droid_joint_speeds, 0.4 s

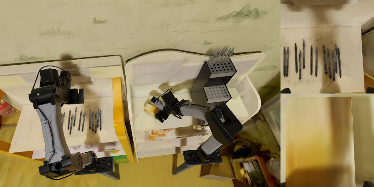R joints 32 93 46 -15 -7 -17, 288 -101 26, 31 36 -88, 77 -64 1, 92. L joints 11 76 100 -85 7 10, 271 347 313, 48 -2 -88, -1 -100 2, 92. Camera -139 44 976, 52 -3 -85, -8 -100 -2

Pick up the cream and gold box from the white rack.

[0.01, 0.03, 0.00, 0.02, 0.00, 0.01, 0.00, 0.00, 0.00, 0.00, 0.00, 0.00, 0.00, 0.00]
